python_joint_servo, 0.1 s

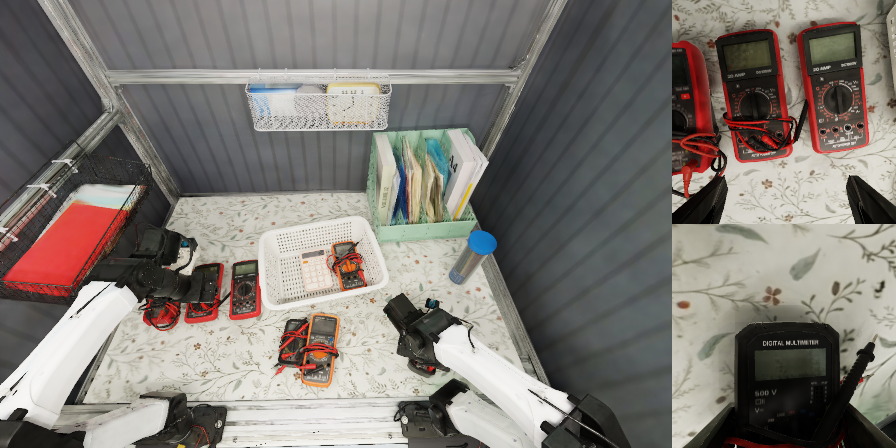R joints 29 61 30 -60 20 53, 141 -288 37, 15 -30 -94, -40 -89 22, 68. L joints -4 71 61 -61 -2 -4, 267 290 149, 33 0 -95, 0 -100 0, 85. Camera -52 -58 798, 63 -1 -77, -2 -100 0
right.servo_j([0.501, 1.061, 0.525, -1.041, 0.342, 0.919])
right.gripper.move(0.068)
left.servo_j([-0.062, 1.236, 1.068, -1.066, -0.037, -0.063])
left.gripper.move(0.085)

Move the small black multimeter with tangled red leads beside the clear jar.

right.servo_j([0.463, 1.022, 0.654, -1.145, 0.358, 0.813])
right.gripper.move(0.028)
left.servo_j([-0.062, 1.236, 1.067, -1.066, -0.037, -0.063])
